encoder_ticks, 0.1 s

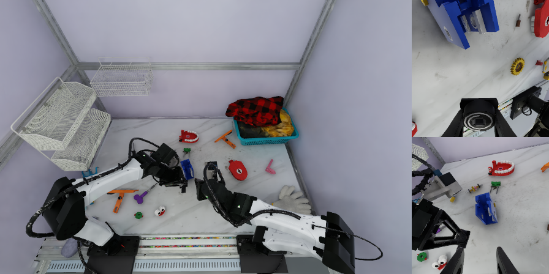R joints 63 58 35 -10 26 40, 213 -55 189, 74 45 -50, 31 -89 -34, 37. L joints -39 90 64 -44 22 -43, 227 32 125, 0 -50 -86, -1 -86 50, 33. Camera -105 -70 883, 62 -1 -79, -1 -100 1
2763,2711,2451,1933,2348,2501,37,1601,3067,2773,1551,2304,1558,33

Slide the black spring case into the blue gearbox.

2823,2797,2422,2173,2497,2577,35,1655,3011,2743,1704,2392,1527,0
